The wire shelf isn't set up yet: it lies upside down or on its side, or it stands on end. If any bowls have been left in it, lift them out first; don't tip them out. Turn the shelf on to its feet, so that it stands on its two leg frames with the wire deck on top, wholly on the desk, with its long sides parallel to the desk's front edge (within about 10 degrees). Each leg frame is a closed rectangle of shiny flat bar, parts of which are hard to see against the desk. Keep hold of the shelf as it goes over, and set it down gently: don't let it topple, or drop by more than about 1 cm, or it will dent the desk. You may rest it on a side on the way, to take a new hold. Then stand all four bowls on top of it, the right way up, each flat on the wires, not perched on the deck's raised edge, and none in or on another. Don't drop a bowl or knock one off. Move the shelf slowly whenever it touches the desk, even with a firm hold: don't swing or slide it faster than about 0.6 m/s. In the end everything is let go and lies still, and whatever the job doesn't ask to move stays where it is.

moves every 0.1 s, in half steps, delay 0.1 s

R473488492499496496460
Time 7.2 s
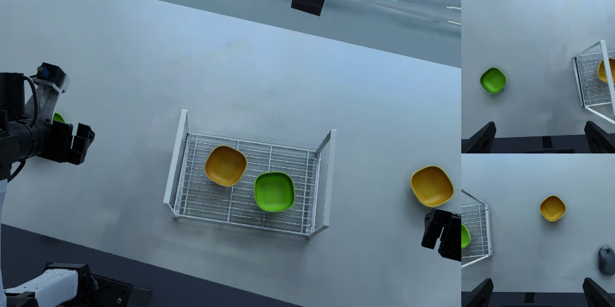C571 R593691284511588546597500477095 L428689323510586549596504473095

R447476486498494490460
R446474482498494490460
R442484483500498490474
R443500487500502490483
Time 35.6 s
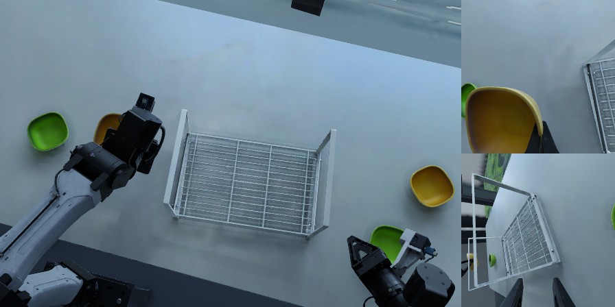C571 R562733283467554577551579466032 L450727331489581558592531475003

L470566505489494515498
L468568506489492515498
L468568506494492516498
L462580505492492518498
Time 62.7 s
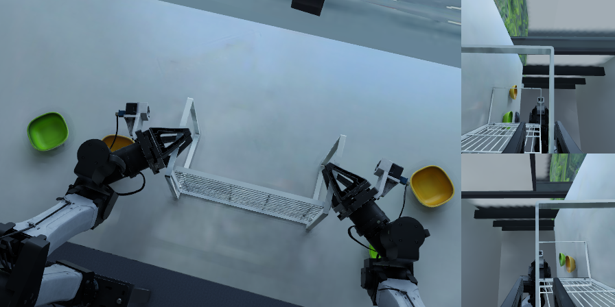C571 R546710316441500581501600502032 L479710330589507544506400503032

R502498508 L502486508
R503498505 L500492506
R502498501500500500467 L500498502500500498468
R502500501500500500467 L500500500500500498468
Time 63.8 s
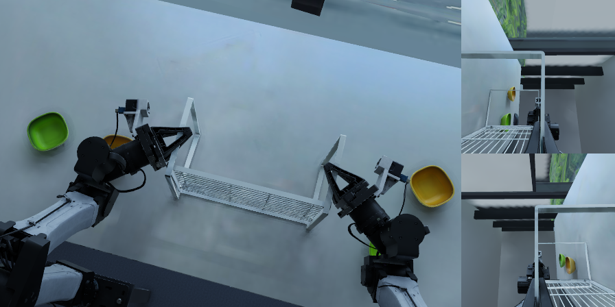C571 R546710317441500581502600501004 L479709332589506545505400502004

R500458498 L500458500
R500460498 L500458498
R500462498 L500460498
R500466498508500500497 L500462500508500498497
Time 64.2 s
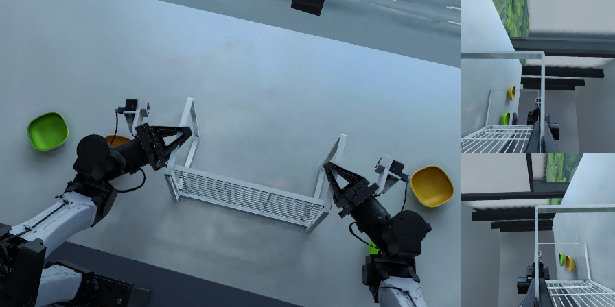C571 R546709317441503581501600498004 L479708332589508545506400506004

R500464498510500500497 L500464500510502498497
R500464498510500500497 L500462500510502498497
R500466498510500500497 L500464500510500498497
R500472500508500500497 L500472498508502498497
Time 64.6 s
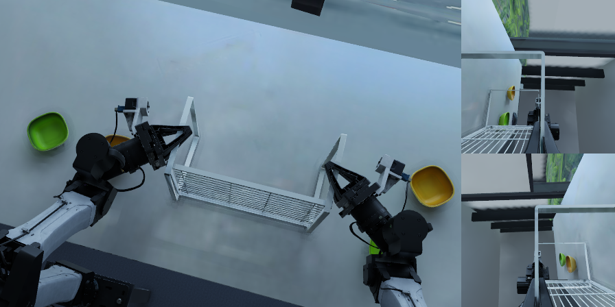C571 R546708317441502581501600498004 L479706332589508545506400505004

R500484500 L500484498
R500494500 L500494500
hold
hold
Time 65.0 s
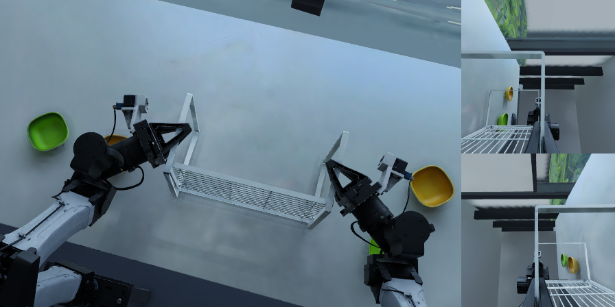C571 R546705317441500581502600501004 L479704332589506545506400502004

R502492508491500504497 L502494508490500500497
R504486517481500507497 L506488517481500505497
R507482527469500508497 L509484527469500508497
R507486529461498510497 L507488529459500510497
R507504527451498512497 L507506529450500512497
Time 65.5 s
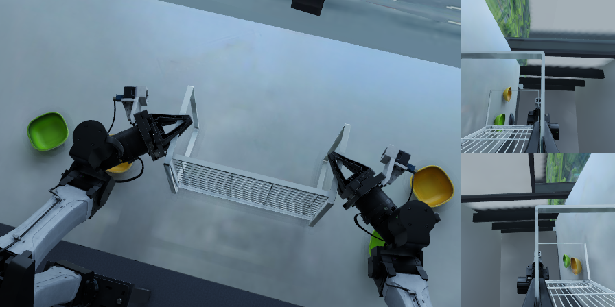C571 R547700321441503581500600496004 L480698336589510544507401507004

R506522525444498514497 L507526527442500514497
R506540523438500515497 L506542523438500515497
R504552526436500516497 L508556525434500516497
R505566521434500516497 L510568522432502517497
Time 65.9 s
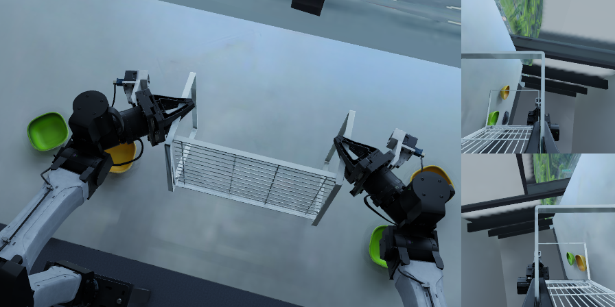C571 R548695326441514579496598480004 L481693341588520542511403523004

R505570519434500516497 L507572521432500517497
R504570516434498516497 L506574517432500517497
R503570514434498516497 L505574513432500517497
R502574510434498516497 L504576509432500517497
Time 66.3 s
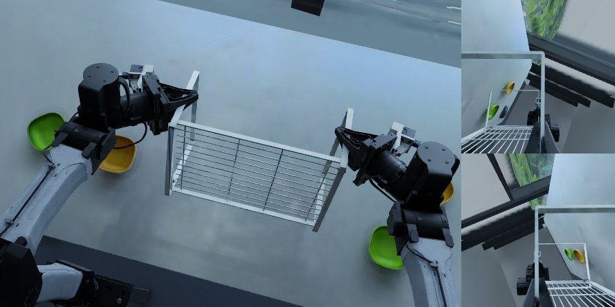C571 R550699332440529575491590458004 L483696348587535535517412545004

R501580504434498516497 L503582503432502517497
R500584498433498519497 L501586498432502517497
R499584494433498519497 L502588493430502517497
R496584491433498519497 L501588489430502517497
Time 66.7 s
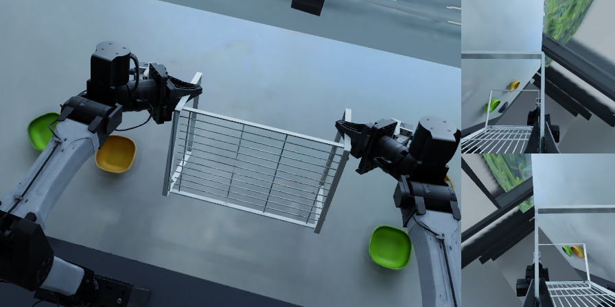C571 R551704337438541567486578439004 L485700353584547527522425562004

R495582487433498519497 L501586485428502518497
R493584481431498521497 L499590480428502516497
R492586477431498521497 L498594474426502516497
R491590471429498522497 L496600468424500517497
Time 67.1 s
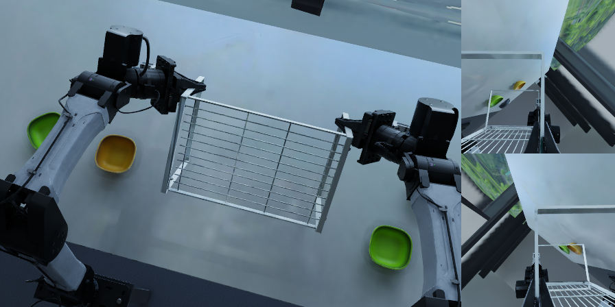C571 R553711340436551558482563425004 L486706358581556517526440575004

R489592466427498522497 L495602464422500517497
R488594462426498525497 L494604458420500518497
R487594458426498525497 L493604454417500516497
R484598452424500525497 L489608449417500516497
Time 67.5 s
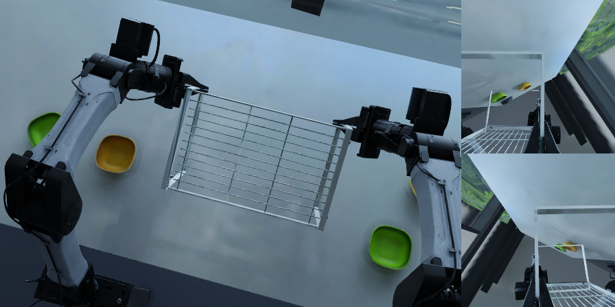C571 R554720342434559546480545413004 L488715361577563504529458586004

R483600447424500525497 L488612443416500517497
R482602443430500524497 L487614439421500515497
R482598443435500522497 L487608437429500513497
R481586441443500520497 L487594437435498512497
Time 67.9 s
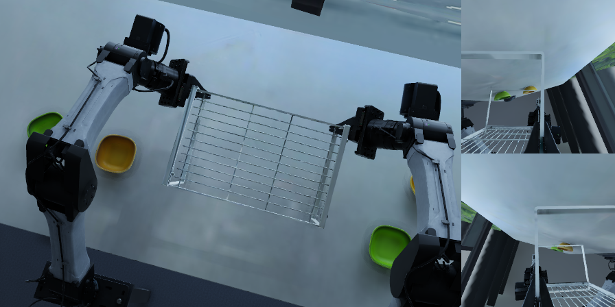C571 R554732342431563534478526406004 L488727362574567491531477592004

R483572447453500518497 L487580439445498510497
R483560449461500516497 L488570441452498508497
R484552450463500515497 L488562443456498507497
R484556450463500515497 L488566443456498507497
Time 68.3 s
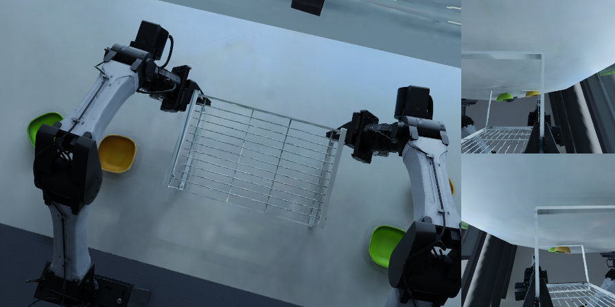C571 R554739342430565530477519404004 L488733362573567487532485594004

R481562449463500515497 L488570443456498507497
R481562449463500515497 L488568443457500509497
R481564449465500515497 L488570443459500508497
R484568450465500515497 L487572446459500508497
